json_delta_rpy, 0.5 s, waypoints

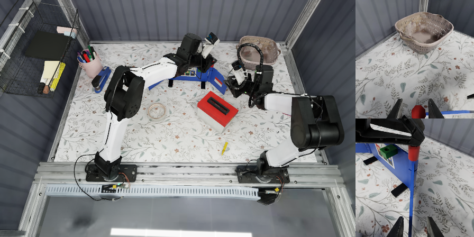R 392 -187 111, 70 55 -45, 64 -77 5, 25. L 471 -114 162, 52 -71 -47, -81 -59 1, 28. Camera -196 23 840, 47 2 -88, 1 -100 -1

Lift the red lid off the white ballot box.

{"right": {"position": {"x": -24.8, "y": -12.6, "z": -3.9}, "rotation": {"roll": -0.6, "pitch": 5.2, "yaw": 0.2}, "grip": 0.29}, "left": {"position": {"x": -2.9, "y": 9.8, "z": 18.6}, "rotation": {"roll": -0.3, "pitch": -0.7, "yaw": 1.1}}}
